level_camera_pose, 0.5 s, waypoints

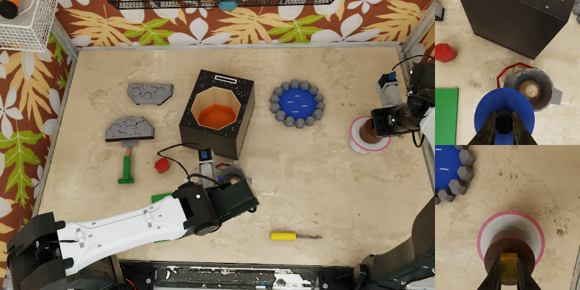R 382 747 375, -3 94 34, 99 0 11, 17. L -53 747 213, -2 83 55, 99 -4 10, 20. Camera 866, -5 91 40, 100 5 0
R596687344497594534599500511017 L487687303498583555599496510020

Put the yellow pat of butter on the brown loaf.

R595687344497594534599500511042 L491687307497583555599496511000
